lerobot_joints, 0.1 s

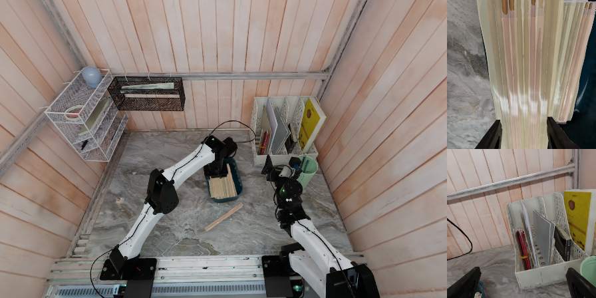R joints 11 52 17 38 16 12, 333 -286 259, 100 -8 4, -7 -97 -21, 91. L joints -45 143 141 -88 -6 -54, 352 -21 98, 7 6 -100, 16 -99 -5, 48. Camera -122 -53 885, 63 -1 -77, -2 -100 0
{"right_j1.pos": 10.9, "right_j2.pos": 52.1, "right_j3.pos": 17.2, "right_j4.pos": 38.0, "right_j5.pos": 15.8, "right_j6.pos": 11.7, "right_grip.pos": 100, "left_j1.pos": -44.9, "left_j2.pos": 142.7, "left_j3.pos": 141.3, "left_j4.pos": -87.7, "left_j5.pos": -5.9, "left_j6.pos": -54.2, "left_grip.pos": 52}

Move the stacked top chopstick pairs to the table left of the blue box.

{"right_j1.pos": 10.9, "right_j2.pos": 52.1, "right_j3.pos": 17.2, "right_j4.pos": 38.0, "right_j5.pos": 15.8, "right_j6.pos": 11.7, "right_grip.pos": 100, "left_j1.pos": -41.4, "left_j2.pos": 129.4, "left_j3.pos": 119.3, "left_j4.pos": -75.8, "left_j5.pos": -5.7, "left_j6.pos": -50.8, "left_grip.pos": 49}
